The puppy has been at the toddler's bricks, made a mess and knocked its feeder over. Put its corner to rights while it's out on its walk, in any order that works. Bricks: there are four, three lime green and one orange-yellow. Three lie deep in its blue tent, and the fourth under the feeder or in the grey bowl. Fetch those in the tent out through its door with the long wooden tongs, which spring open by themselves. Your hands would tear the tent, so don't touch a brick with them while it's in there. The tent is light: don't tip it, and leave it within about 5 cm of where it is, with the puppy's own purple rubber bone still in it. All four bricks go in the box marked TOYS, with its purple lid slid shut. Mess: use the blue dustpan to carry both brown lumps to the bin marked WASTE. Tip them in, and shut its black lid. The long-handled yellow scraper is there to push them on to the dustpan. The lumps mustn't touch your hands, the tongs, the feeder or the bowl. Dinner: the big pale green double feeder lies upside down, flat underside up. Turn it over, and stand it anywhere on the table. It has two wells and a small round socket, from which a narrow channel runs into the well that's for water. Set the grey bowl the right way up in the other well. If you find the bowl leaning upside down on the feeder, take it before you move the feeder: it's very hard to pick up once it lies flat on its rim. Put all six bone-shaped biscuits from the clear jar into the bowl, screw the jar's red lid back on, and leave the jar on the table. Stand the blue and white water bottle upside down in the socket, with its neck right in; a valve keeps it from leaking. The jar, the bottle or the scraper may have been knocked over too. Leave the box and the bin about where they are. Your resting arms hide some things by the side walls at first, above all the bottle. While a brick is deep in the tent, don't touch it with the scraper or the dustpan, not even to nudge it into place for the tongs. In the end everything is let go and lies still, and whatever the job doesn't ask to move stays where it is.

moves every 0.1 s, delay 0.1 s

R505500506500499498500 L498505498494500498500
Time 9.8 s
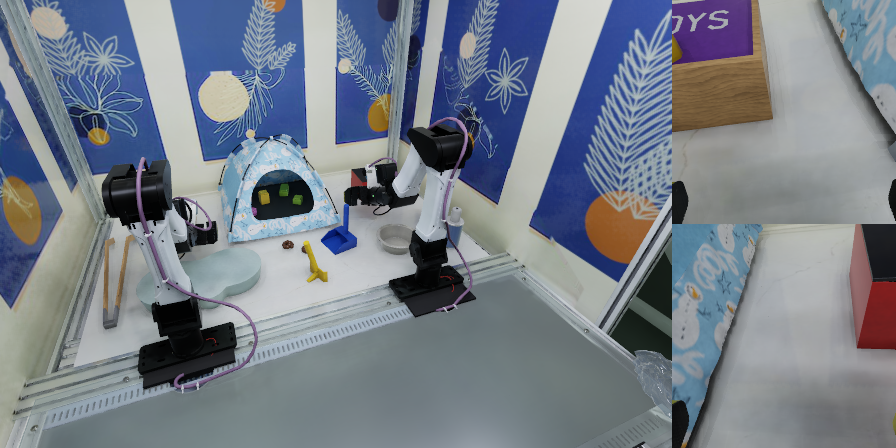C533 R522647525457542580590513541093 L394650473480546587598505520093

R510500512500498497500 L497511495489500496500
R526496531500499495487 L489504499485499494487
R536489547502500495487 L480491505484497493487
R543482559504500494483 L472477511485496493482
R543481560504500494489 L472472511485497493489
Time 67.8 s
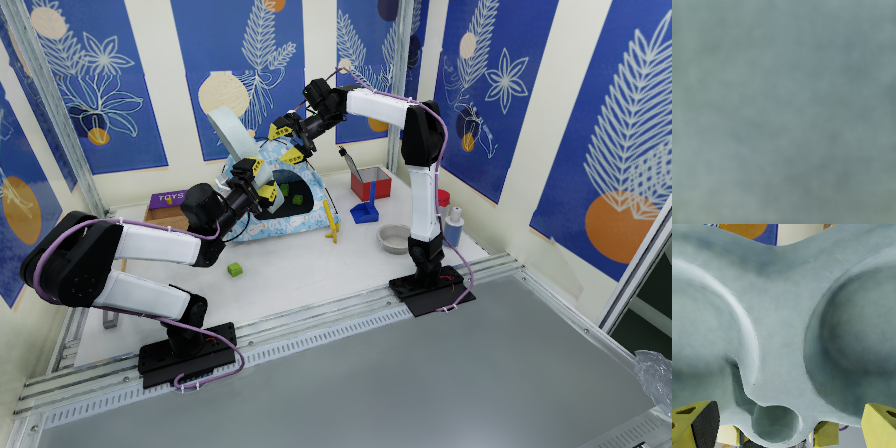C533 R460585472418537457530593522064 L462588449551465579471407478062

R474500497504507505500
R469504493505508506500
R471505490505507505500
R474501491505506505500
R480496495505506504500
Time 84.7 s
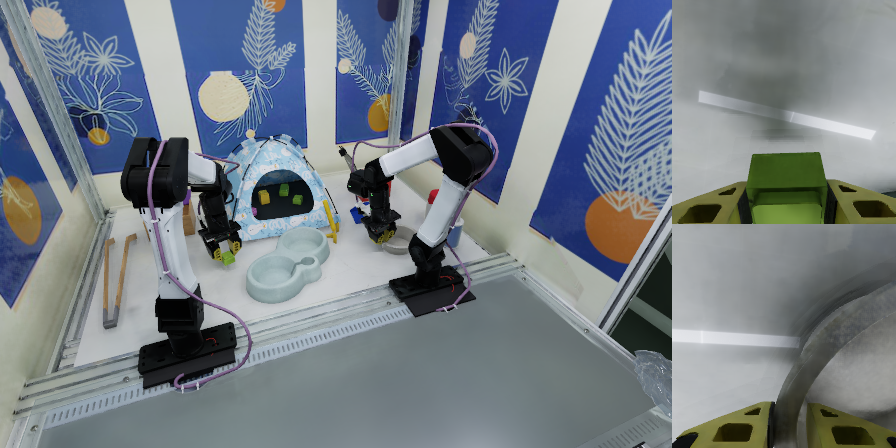C533 R538659470514599509587483547013 L422657451506600497581497559031

L433467539507515509490
L435470538506515509490
L436470539506515509490
L436469539507515509490
L436468539507514508490
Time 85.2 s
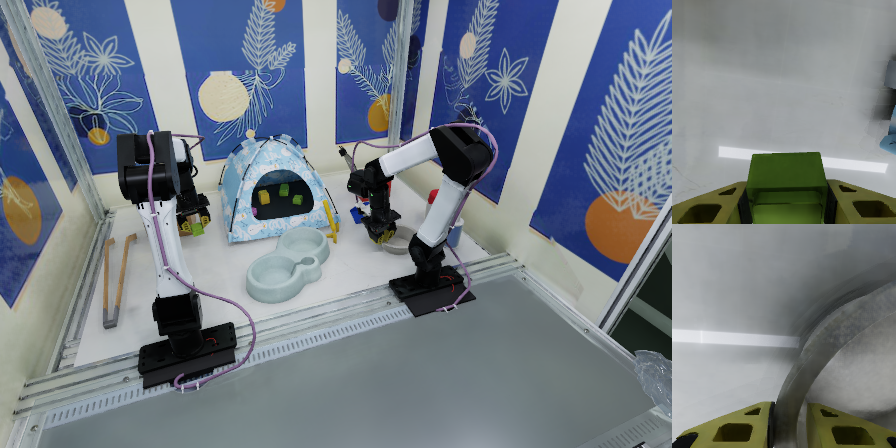C533 R538660470514599509587483547013 L396645470499599512587495548031

L438469537506513508490
L441471535506512507490
L451475529505510506490
L460479523504508505490
L473484515503505503490
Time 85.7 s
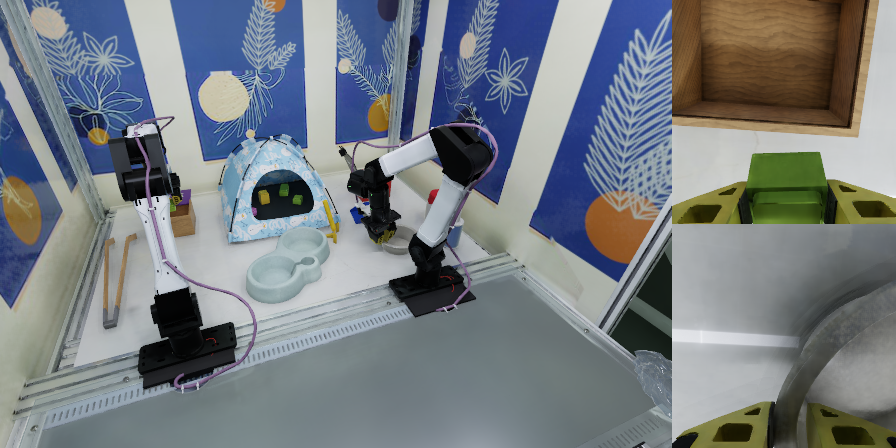C533 R538660470514599509587483547013 L372636487491597524593499538031

L482487512503503502490
L491490505
L495492503
L496494500
L496494501
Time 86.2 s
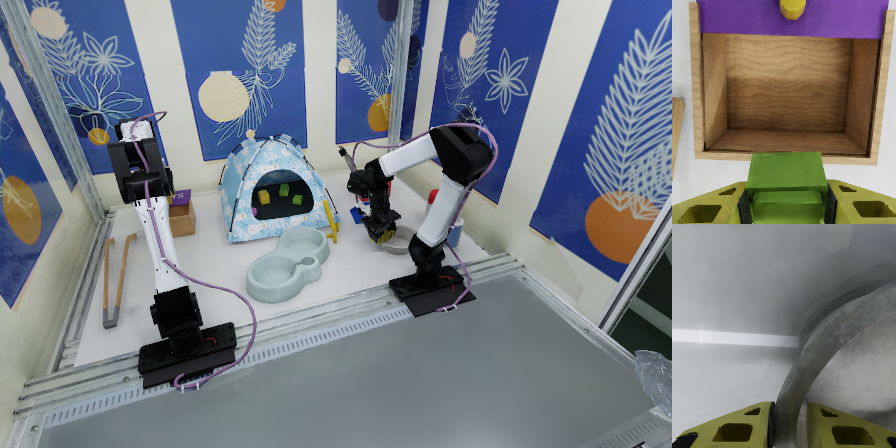C533 R538660470514599509587483547013 L367634491490596525594500535031

L496493501
L496493501
L496494501
L497497501
hold
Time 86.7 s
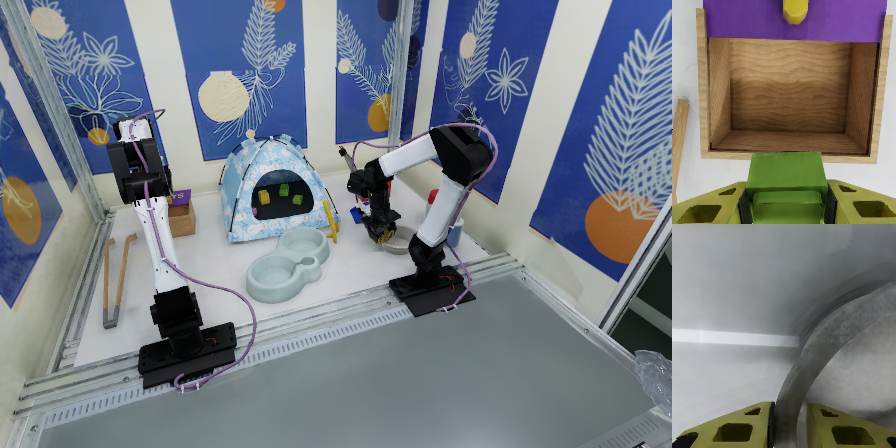C533 R538660470514599509587483547013 L366632491490596527594500535031

hold
hold
hold
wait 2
R504491495498500498490 L498503505502500501490
R508483491497501497490 L495507509503501501490
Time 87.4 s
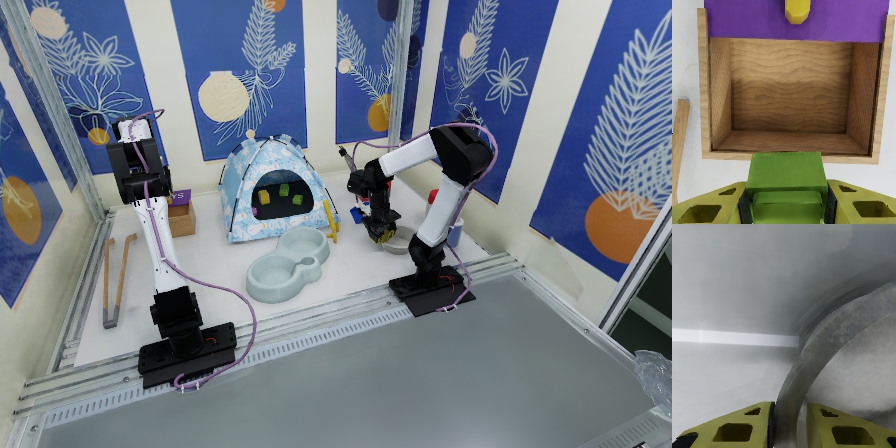C533 R538659470515599509587483547013 L366632491490596526594500535031

R501467486497500497490 L493519512503501502490
R492454485500499498490 L490531516504501502490
R473449476503492501490 L490542516
R459451465504486502490 L491547516502500501490
R451457458503480501490 L491543516
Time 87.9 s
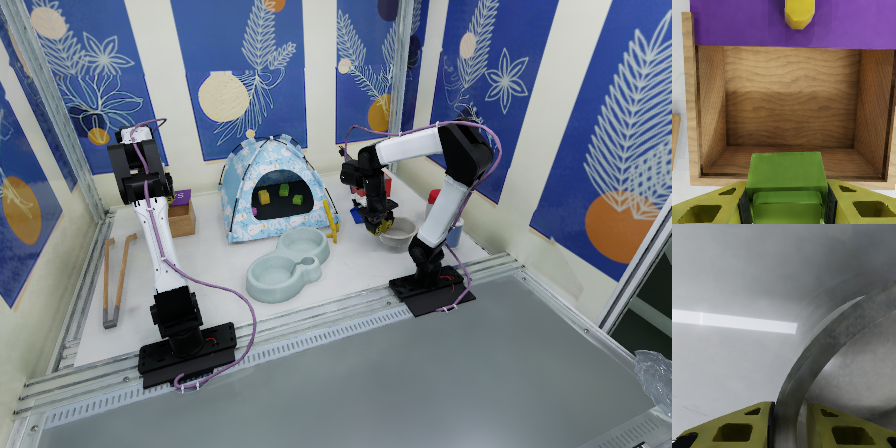C533 R533647464516598506582483554013 L365640493491596527594500534031

R448460458502478501490 L492538516502500501490
R444466464502475500490 L494530513
R441470467502471500490 L495526511
R438477475502467501490 L497520507502500501490
R437483482502463502490 L498516505501500501490
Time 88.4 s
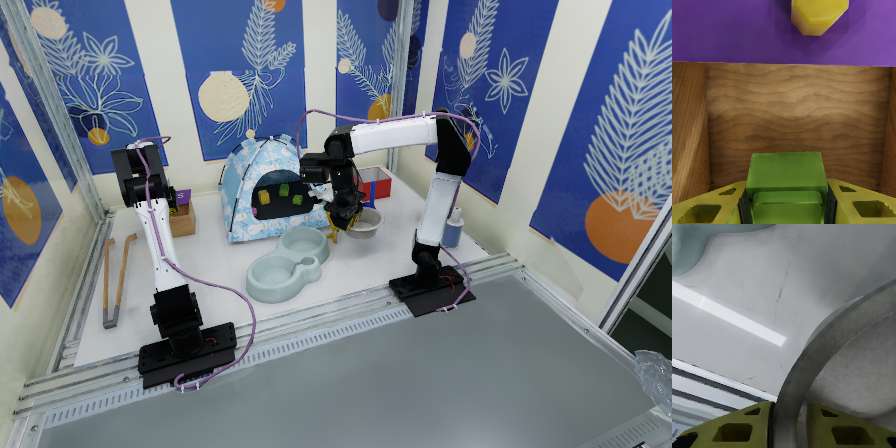C533 R508633448510599512557484581013 L363652496491596526594500534031

R439493494503461503490 L499513504501500500514
R440501503503459503490 L499511503501500500511
R446510514504461504490 L499509503501500500508
R446516522504463506490 L499508503
R456517526504470507490 L499508502
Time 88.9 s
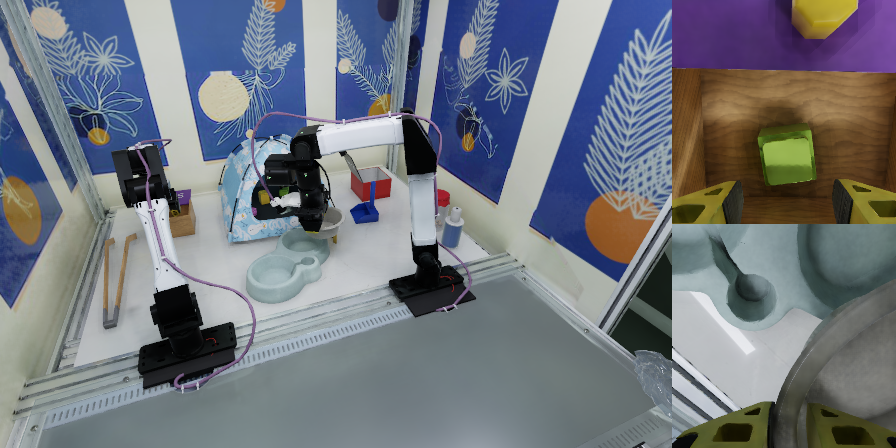C533 R487634446506599513515486598013 L363654497491596526594499534041

R462516530504476507490 L499507502
R471509524504484507490 L499507502
R477506516504490506490 L500505501
R481501509504494506490 L500503501
R484499507504496506490
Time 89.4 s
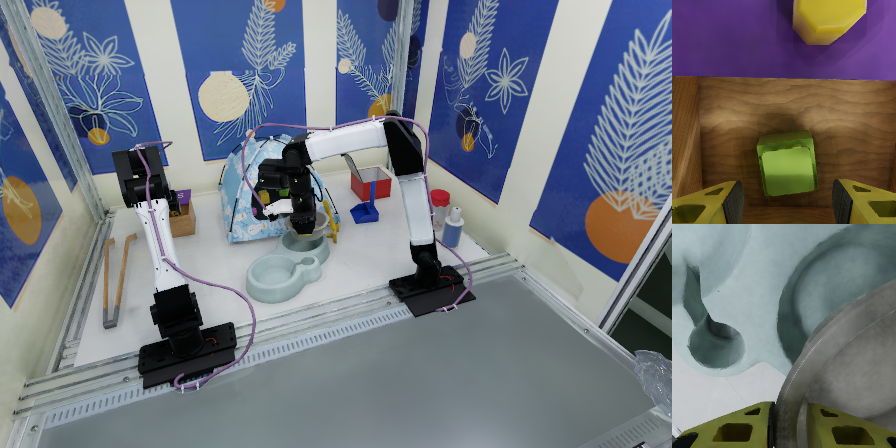C533 R481640454504599513493487599013 L363656497491596527594500534041

R485498506504498506490
R485497506504499506490
R486497506504499506490
R486497506504499506490
R487497506504500506490
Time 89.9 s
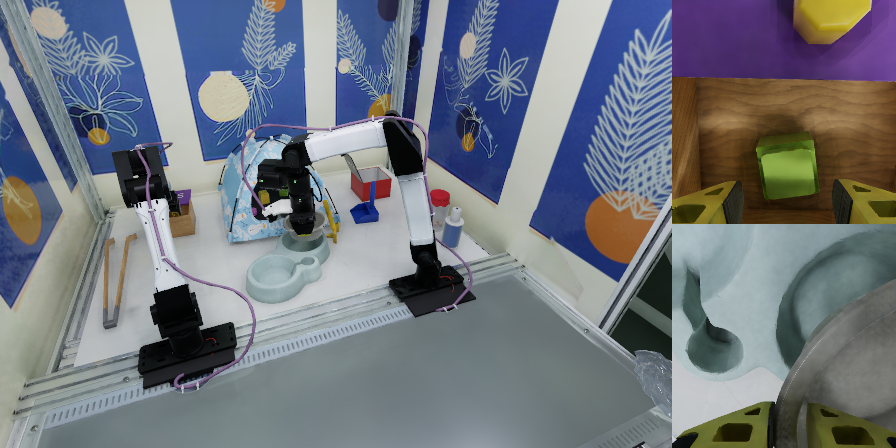C533 R480640454502599514491486599013 L363656497491596527594500534041

R490498505503500504490
R494498503503500503490
R497498502
hold
hold
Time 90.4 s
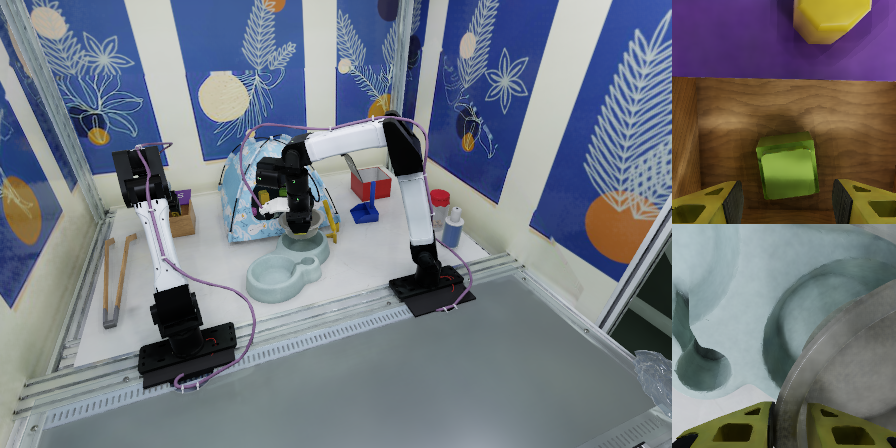C533 R477640456498599517492483598013 L363656497491596527594500534041

hold
R501500498
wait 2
R498503499499500502490 L502493494498500500500
R494506498499500504490 L505486489497500499500
R494514496498500504490 L505469486498500500500
R495523494498500504490 L505451484500500501500
R500527493497500502490 L502442478505500503500
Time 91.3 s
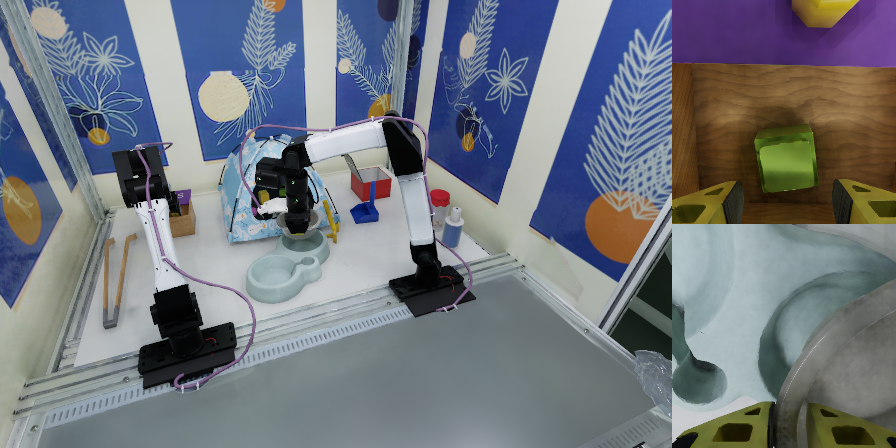C533 R475642456495598518492482598013 L364656496492597525594499534041

R501526494497500502490 L498437470509500505500
R500523494 L496444456511499506507
R500522494497500501490 L492456452512500507507
R501519494 L492469445512500507509
R502518494 L492474444513501507505
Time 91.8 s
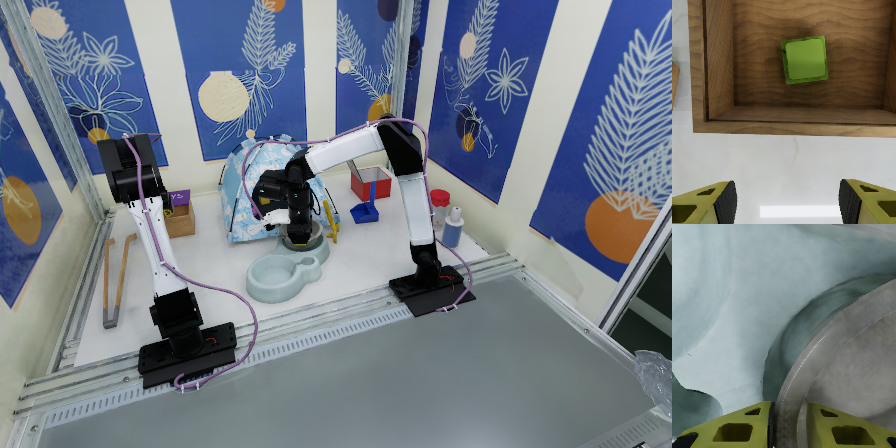C533 R476649456494598518492481598013 L365644478490596528593499536048

R504517494497500498490 L493475440514502508509
R505515494497500498490 L492474439515503509506
R504513494497500498514 L493477437515503510509
R505512493497500498512 L494482436515504509506
R505512493497500497510 L496488436514505509505
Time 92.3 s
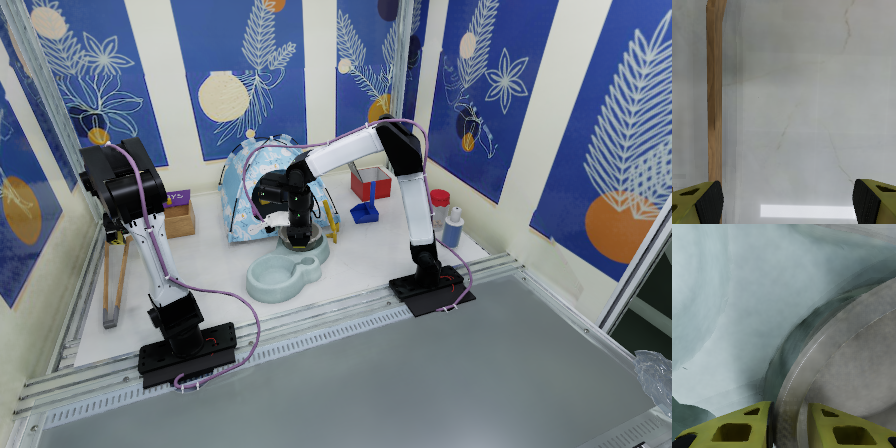C533 R475651456493598518493481598014 L365643450488593534592498539060

R506512493497500497500 L496491436514506510500
R506512493497500497500 L497495440512506510500
R506511494497500497500 L497496444511506510500
R504507495497500498500 L496497455510505510500
R501503496 L497498463508505509500
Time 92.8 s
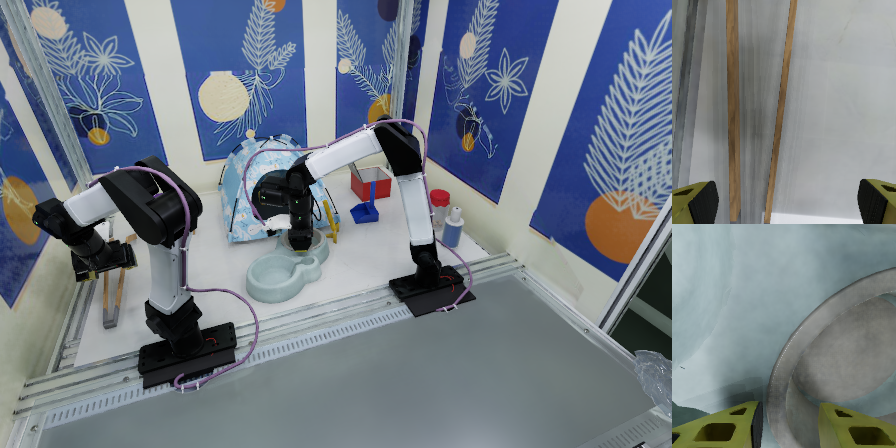C533 R477654456495598518492482598024 L363645417481588544589497545065

R500501496 L498496477506504507500
R500501496 L498494486504503506500
R500501496 L500492496504503505500
R500501496 L501492500503503504500
R500501496 L501491502503503504500
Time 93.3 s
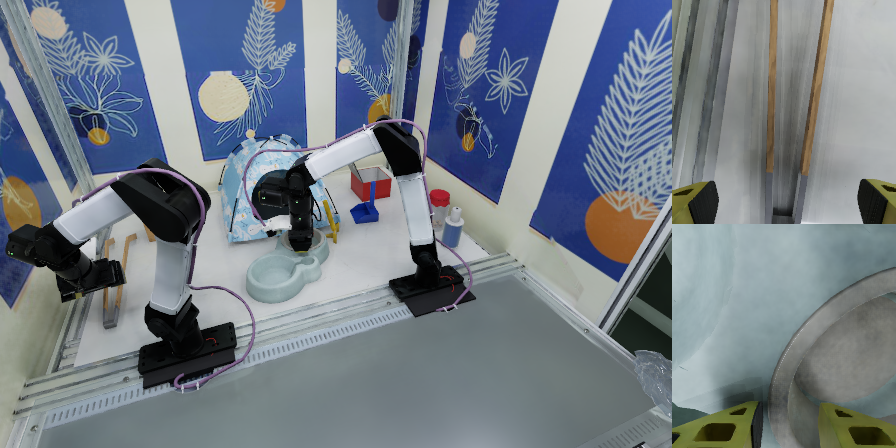C533 R477654456495598518492482598024 L362647406478585547589498546065

R500501496 L501491503502503504500
R500501496 L501491502502502504500
R500501496 L501491502502502504500
R500501496 L501493502502501503500
R500501496 L501496501
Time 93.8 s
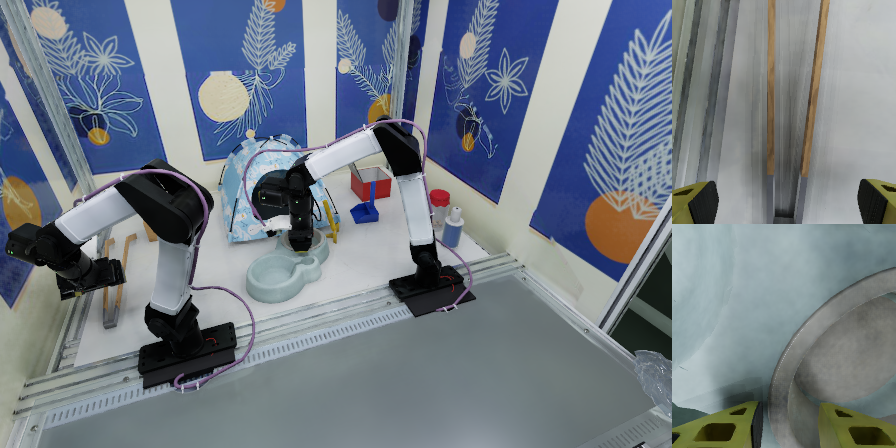C533 R477654456495598518492482598024 L362645407476584549590500544065

R500501496
R500501496
R500501496
R500501496
R505495495498501498500 L496500504504502503500
R509488494498501496500 L491499509509503507500
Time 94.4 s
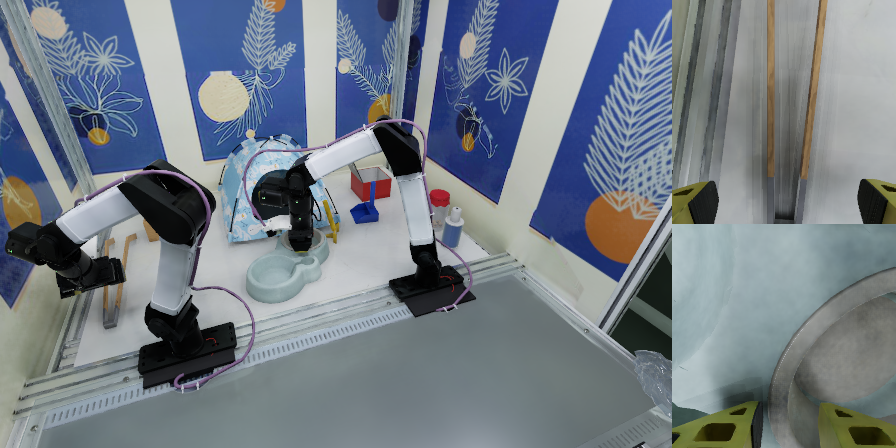C533 R477654456495598518492482598024 L362645407475583550590500544065

R513476490502502496500 L487503512515505512500
R517463487505502496500 L482504515520506517500
R528465477514500495500 L480507515522506519500
R539469471523498496500 L478508515522506521500
R552475471529495497500 L477510515520505519500
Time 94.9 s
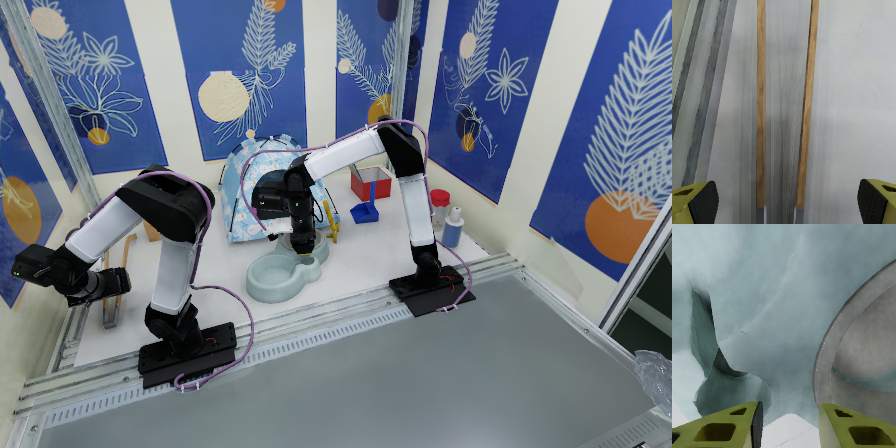C533 R480651450501598519491481598024 L362650409472572563591499542065

R561482476532493496500 L477511515518504517500
R559481490534493500500 L477509517514502513500
R553477499535491505500 L478508519510500509500
R545474506534488510500 L481505519506500507500
R539471509532486514500 L485505520504500504500
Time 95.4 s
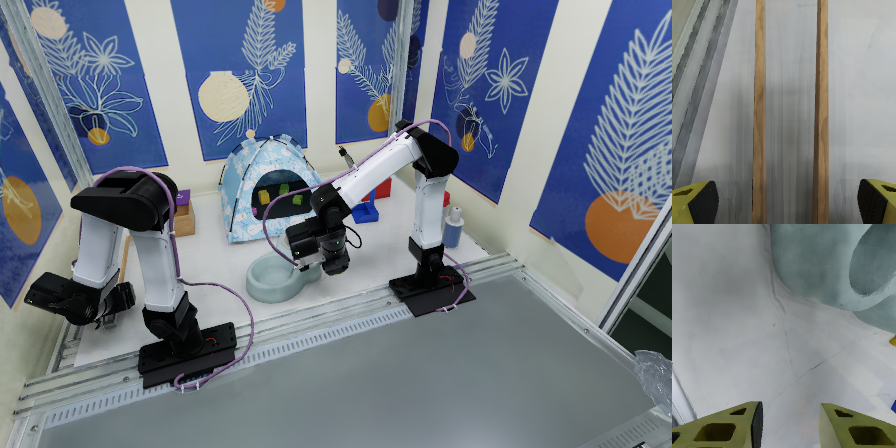C533 R502649432497585552471449581024 L359661414467556576592499540065

R530471512529486516500 L490504516502500503500
R524471513526485516500 L494505511501500501500
R517474515521487515500 L494503506
R513476514518488513500 L494503503
R508478513513492510500 L495503502
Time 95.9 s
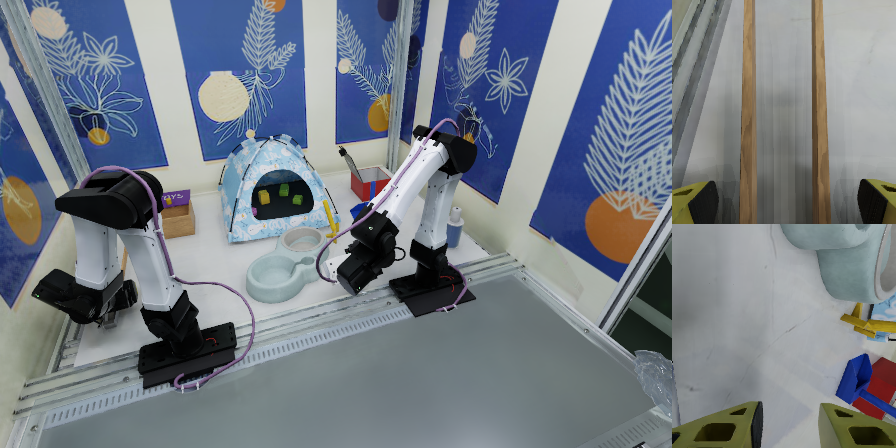C533 R514646431473567569464426557024 L358662419468553579593499538065

R505480511511494507500 L495503502
R502482511508497505500 L496503502
R501483511507497503500 L496503502
R501483511507498503500 L496503502
R501483511507498502500 L496501501
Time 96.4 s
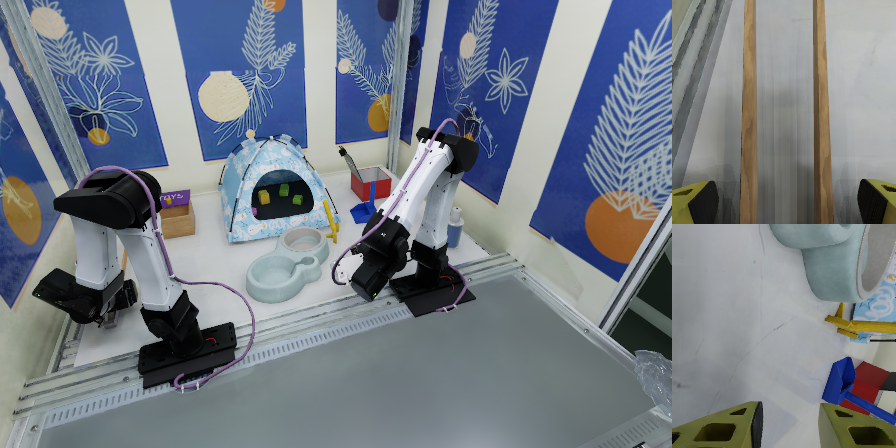C533 R515645431466562571466422552024 L357662419468553579593499538065

R501484511507498502500 L497500500
R501484511507498502500 L498500500
R502486509506498501500
R502490507505499500500
R502494505503499500500
